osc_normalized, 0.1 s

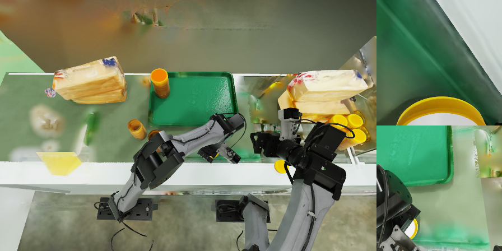R 231 -263 230, 64 21 -74, 4 -97 -23, 90. L 242 -116 14, -4 -2 -100, -81 59 2, 91. Camera 19 -2 813, 39 -1 -92, 2 -100 2

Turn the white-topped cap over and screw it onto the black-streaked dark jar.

[0.000, 0.000, 0.000, 0.000, 0.000, 0.000, -0.98, 0.009, 0.007, -0.002, 0.003, 0.001, -0.001, -1.00]
